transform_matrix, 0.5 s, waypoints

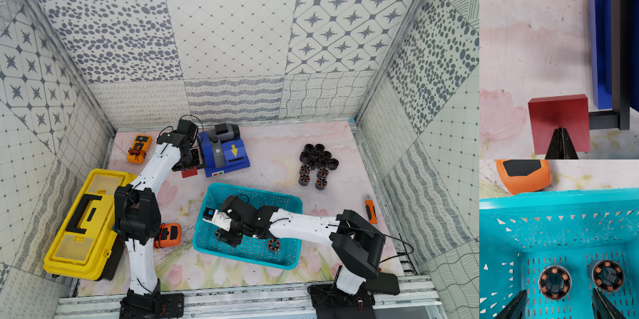R 216 69 86, 21 53 -82, 94 -33 3, 63. L 466 199 114, 29 6 -95, 14 -99 -2, 2. Camera -108 22 995, 56 -2 -83, -6 -100 -1
right matrix: 0.259 0.943 0.211 0.216 0.781 -0.333 0.528 0.069 0.568 0.028 -0.823 0.086; gripper: 0.063
left matrix: 0.946 0.137 0.293 0.466 0.126 -0.990 0.055 0.199 0.297 -0.015 -0.955 0.114; gripper: 0.002

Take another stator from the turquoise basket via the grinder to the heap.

right matrix: 0.261 0.937 0.234 0.216 0.775 -0.348 0.527 0.079 0.575 0.044 -0.817 0.085
left matrix: 0.947 0.137 0.291 0.466 0.126 -0.990 0.056 0.199 0.296 -0.016 -0.955 0.114
